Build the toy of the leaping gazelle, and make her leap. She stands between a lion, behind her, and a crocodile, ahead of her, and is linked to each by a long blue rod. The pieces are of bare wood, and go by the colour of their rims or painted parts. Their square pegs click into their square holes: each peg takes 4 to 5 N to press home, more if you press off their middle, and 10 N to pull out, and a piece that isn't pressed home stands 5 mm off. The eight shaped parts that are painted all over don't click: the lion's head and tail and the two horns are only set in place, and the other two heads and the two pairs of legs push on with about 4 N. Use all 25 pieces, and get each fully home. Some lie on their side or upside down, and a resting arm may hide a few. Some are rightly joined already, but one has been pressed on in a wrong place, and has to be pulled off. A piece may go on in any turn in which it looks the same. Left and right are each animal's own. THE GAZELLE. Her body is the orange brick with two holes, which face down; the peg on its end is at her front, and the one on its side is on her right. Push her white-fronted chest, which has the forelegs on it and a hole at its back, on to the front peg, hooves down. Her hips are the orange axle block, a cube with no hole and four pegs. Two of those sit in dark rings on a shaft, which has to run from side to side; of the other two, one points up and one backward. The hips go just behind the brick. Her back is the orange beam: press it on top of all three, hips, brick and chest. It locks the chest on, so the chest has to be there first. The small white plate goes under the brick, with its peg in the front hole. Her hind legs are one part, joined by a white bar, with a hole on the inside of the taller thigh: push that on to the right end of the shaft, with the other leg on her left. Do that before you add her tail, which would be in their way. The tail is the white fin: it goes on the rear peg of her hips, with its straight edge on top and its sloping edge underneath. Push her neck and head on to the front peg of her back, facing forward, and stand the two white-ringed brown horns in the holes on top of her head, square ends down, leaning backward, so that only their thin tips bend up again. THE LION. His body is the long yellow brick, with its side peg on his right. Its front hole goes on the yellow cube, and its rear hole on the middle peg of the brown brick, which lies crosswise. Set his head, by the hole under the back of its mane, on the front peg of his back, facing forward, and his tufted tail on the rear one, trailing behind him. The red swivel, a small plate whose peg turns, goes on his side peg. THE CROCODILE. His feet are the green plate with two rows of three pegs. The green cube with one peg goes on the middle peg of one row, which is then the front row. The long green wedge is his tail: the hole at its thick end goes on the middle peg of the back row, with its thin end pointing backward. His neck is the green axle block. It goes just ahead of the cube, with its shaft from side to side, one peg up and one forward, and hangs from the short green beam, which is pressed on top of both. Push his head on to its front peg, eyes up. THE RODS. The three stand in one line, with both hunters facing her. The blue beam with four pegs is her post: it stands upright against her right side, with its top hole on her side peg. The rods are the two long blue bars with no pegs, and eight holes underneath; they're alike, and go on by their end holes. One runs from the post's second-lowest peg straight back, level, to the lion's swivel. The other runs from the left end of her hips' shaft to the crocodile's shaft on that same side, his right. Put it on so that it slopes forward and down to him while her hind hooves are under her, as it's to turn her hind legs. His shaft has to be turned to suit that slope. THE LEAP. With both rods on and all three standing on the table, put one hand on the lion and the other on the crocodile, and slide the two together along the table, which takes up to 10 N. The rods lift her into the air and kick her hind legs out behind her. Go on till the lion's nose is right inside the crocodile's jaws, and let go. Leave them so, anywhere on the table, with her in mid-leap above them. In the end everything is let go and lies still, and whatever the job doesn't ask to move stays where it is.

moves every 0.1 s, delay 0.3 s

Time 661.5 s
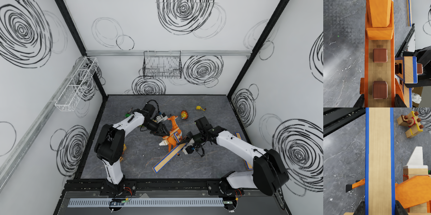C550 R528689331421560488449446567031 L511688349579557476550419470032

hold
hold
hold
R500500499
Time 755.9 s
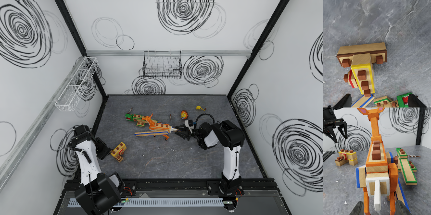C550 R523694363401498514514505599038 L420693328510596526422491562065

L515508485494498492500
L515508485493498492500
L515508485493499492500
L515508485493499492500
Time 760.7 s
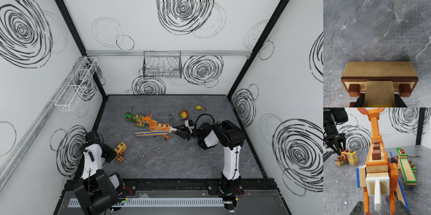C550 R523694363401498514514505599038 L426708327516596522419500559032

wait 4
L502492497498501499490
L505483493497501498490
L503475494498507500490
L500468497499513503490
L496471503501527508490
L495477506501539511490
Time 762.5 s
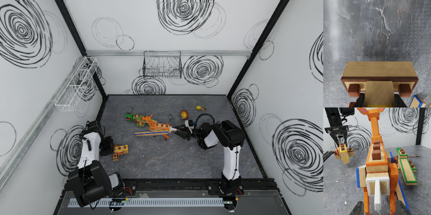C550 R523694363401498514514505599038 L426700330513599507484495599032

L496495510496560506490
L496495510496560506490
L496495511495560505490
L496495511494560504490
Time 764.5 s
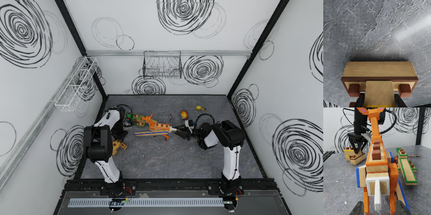C550 R523694363401498514514505599038 L431708349486597479583500444032

L497501500
L497501500
L497501500
L497501500
L497501500
L497501500499502501534
L497501500499502501534
L499500500500501501524
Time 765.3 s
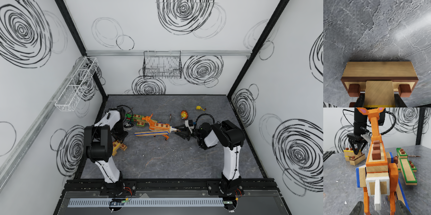C550 R523694363401498514514505599038 L431708348486597478582499443032

hold
L501498500
L501498500
L501498500
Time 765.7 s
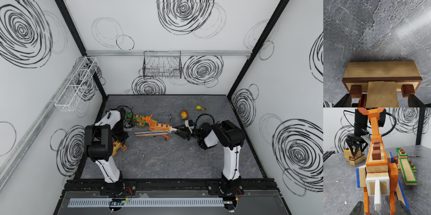C550 R523694363401498514514505599038 L430709348484596477580500441065

R501486499501498500509 L505487498500497498500
R503471498502496501509 L509477496498496497500
R506451496506495502505 L508463500500498495500
R509440494508494503500 L508454504503500493500
R510436489509493502500 L503444505509504489500
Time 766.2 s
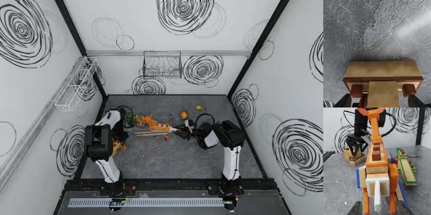C550 R524691363401497514514504599046 L430708348483596477580500440065

R511436486509493501500 L500435505514506487500
R512439480508493501500 L494431501518500492500
R513441477507493500500 L492433498519493497500
R513448476506495499500 L505454491515480507500
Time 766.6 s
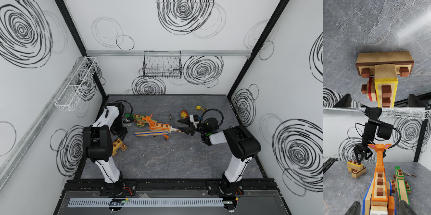C550 R527668360401491509510489599046 L430695353488598484578499438065

R513450477506496499500 L516472488512468514500
R509466496502503497500 L526487486512461520500
R504480516497509496500 L529496484515457523500
R497508542489515492500 L525497483522455524500
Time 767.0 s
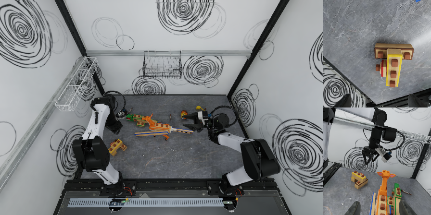C550 R531647351401489503506475597046 L429679353485599501584513448065

R493528560484520488500 L521493485530455525500
R494549567482523482500 L519488488539458521500
R495563567481524477500 L518485490545462519500
R501576555481521470500 L516483491550466513500
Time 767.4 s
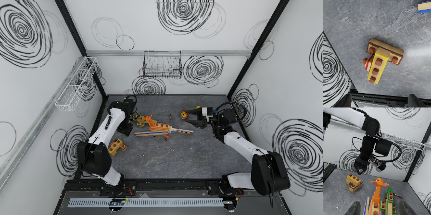C550 R532640354401491510512473595046 L440680349464593504590535474065

R505582543481517465500 L516481494554470508500
R511585525482511460500 L517482496556474501500
R517586510482506457500 L518483498557478495500
R523583493481499455500 L515498503552480490500
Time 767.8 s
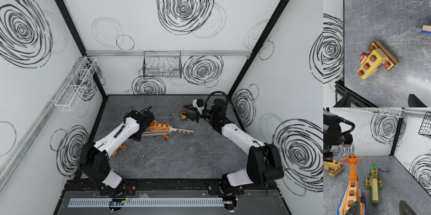C550 R533657376408518535532486594046 L451680343444578527583553519065

R527578480480493455500 L513513507547480486500
R530567470480488458500 L500533508540478486500
R531558462480484460500 L491547509536476486500
R523546466483485469500 L482555503531477488500
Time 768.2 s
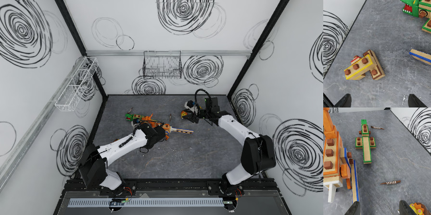C550 R537675380422552535534488593046 L457680341441565548580537548065

R515536474487486477500 L477556499530477489500
R504530481490490486500 L471545492524481493500
R497525488492493492500 L469537487518485497500
R495517491494496496500 L480519493513490498500
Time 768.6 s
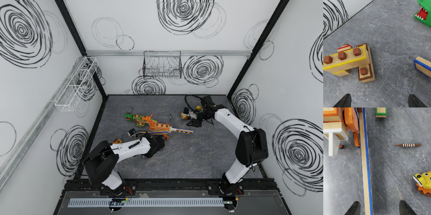C550 R545690373445582516520495598046 L452700339434556551568514572065

R495512494495497498500 L491506500511494498500
R497508495496497499500 L498497505509497497500
R497508495496498500500 L498495504507498499500
R497508495496498500500 L497495502505499500500
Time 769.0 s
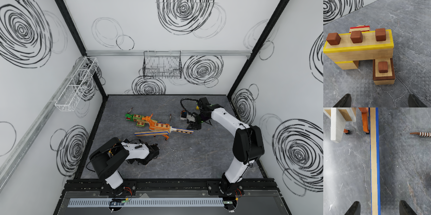C550 R545694371449586511516497599046 L444710335429552548559507580065

R497508495496498500500 L496494501504499501500
R497508495496498500500 L496494501504499501500
R497508495496498500500 L496494501503499501500
R497508495496498500500 L496494501503499501500
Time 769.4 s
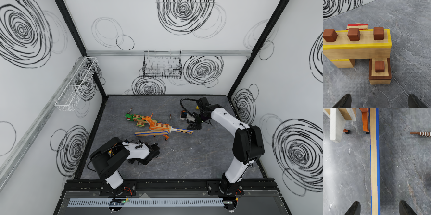C550 R545694371450586511516497599046 L445711336430552549558503581065

R497507495496498500500 L496495501503499501500
R497505495496498500500 L496494501503499501500
R497502496498498500500 L496495501503499501500
R497499497 L495494500503499501500
R497498498 L495494501503499501500
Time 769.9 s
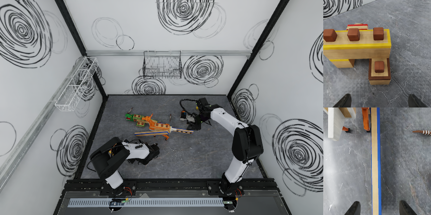C550 R545697370450586508515499599046 L445711336430552549558502581065

R498498498 L495494500503499501500
R498498498 L495494500503499501500
R498498499 L495494500503499501500
R499498499 L495494500503499501500
R499498499 L495494500503499501500
R499498499 L496495500
R498498499 L497496500
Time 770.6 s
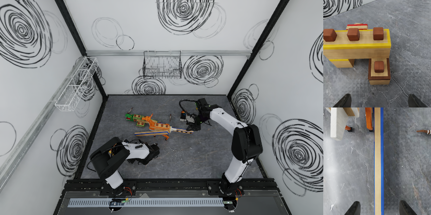C550 R545697370451587507514499599046 L445711337430552549558502581065

R498498499 L498497500
R498498500 L498498499
R498498500 L498498499
R499498500 L498498499
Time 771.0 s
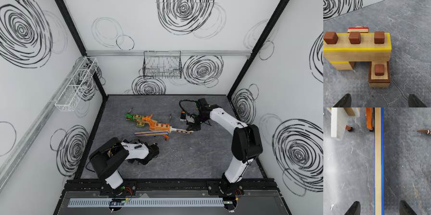C550 R545697370451587507514500599046 L444710337430551550558500582065

R496507501500500502500 L493503503
R493515502501500504500 L488507508
R490522502501500504500 L485510511500499501500
R488525501500500504500 L488510514
R486520503501500504500 L492508515
R487514504501501504500 L495507514
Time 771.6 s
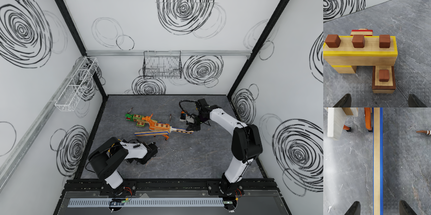C550 R544700370450586508513499599046 L440711338427550547555501584065

R489510504501501504500 L497505513501503499500
R490509503500501503500 L498503512501503500500
R492510501500501503500 L498503510
R492510500 L498503509
